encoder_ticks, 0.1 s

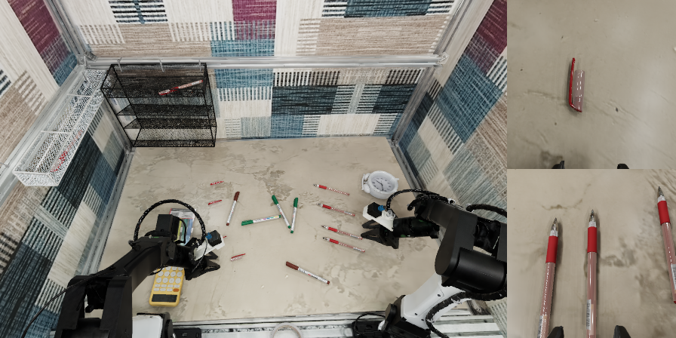R joints -26 96 51 -49 -48 -97, 280 -304 63, 27 69 -67, 93 -37 0, 32. L joints -3 75 29 -30 44 63, 203 178 48, 11 -69 -71, -95 -27 12, 32. Camera -113 56 880, 63 -1 -78, -3 -100 -1
1758,3140,2630,1490,1498,948,32,2013,2905,2377,1704,2544,2761,32

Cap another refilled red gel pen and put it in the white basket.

1758,3140,2630,1490,1498,948,32,2006,2869,2373,1740,2562,2779,32
